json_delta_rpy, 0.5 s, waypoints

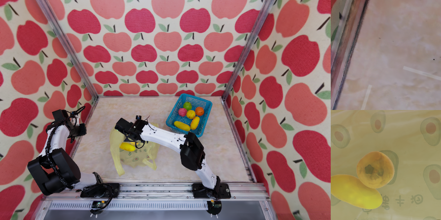R 255 116 160, 40 17 -90, 2 -98 -18, 90. L 299 464 152, 46 15 -88, 29 -96 -1, 28. Camera -129 -59 879, 64 1 -77, 0 -100 -1

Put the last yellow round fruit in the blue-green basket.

{"right": {"position": {"x": -9.8, "y": 25.1, "z": -15.3}, "rotation": {"roll": -1.3, "pitch": -0.8, "yaw": -3.5}}, "left": {"position": {"x": -0.1, "y": 0.0, "z": -0.1}, "rotation": {"roll": 0.0, "pitch": 0.0, "yaw": -0.1}}}
